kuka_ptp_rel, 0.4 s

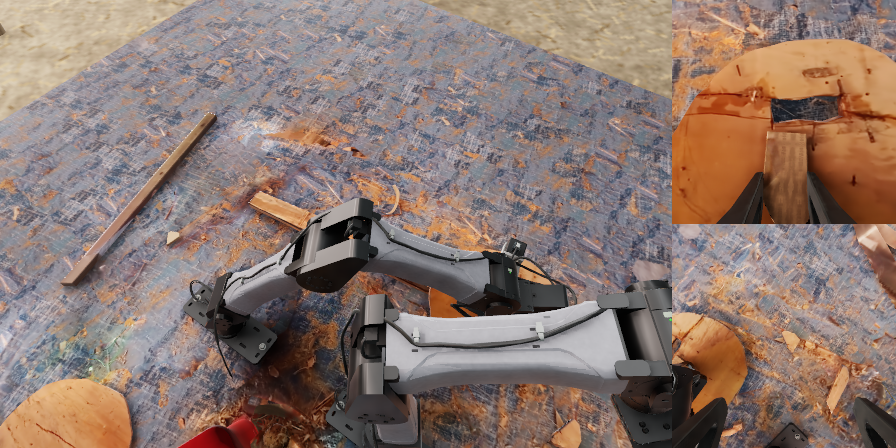R joints -59 78 98 -85 -6 -12, 162 -407 292, 32 -30 -90, -72 -70 -2, 92. L joints -61 132 110 -54 -32 -64, 322 -213 64, 58 8 -81, 13 -99 -1, 32. Camera -156 -194 844, 46 33 -82, 58 -81 0

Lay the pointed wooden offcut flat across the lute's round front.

L: GRIP(0.0)
